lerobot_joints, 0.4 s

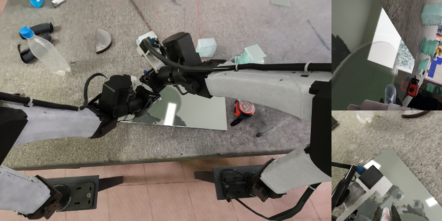R joints 36 105 61 2 -22 4, 350 35 110, 33 72 -61, 74 -60 -31, 10. L joints -38 107 36 36 17 -78, 308 -4 46, 45 -72 -53, 27 -46 85, 12. Camera 57 -6 571, 35 -5 -93, -6 -100 3
{"right_j1.pos": 35.7, "right_j2.pos": 105.4, "right_j3.pos": 61.3, "right_j4.pos": 2.3, "right_j5.pos": -22.4, "right_j6.pos": 4.0, "right_grip.pos": 11, "left_j1.pos": -38.1, "left_j2.pos": 106.8, "left_j3.pos": 36.3, "left_j4.pos": 36.0, "left_j5.pos": 17.2, "left_j6.pos": -77.8, "left_grip.pos": 13}

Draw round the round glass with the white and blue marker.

{"right_j1.pos": 35.6, "right_j2.pos": 106.6, "right_j3.pos": 60.1, "right_j4.pos": 2.4, "right_j5.pos": -23.2, "right_j6.pos": 3.9, "right_grip.pos": 0, "left_j1.pos": -38.2, "left_j2.pos": 107.0, "left_j3.pos": 36.2, "left_j4.pos": 35.9, "left_j5.pos": 17.2, "left_j6.pos": -78.0, "left_grip.pos": 0}
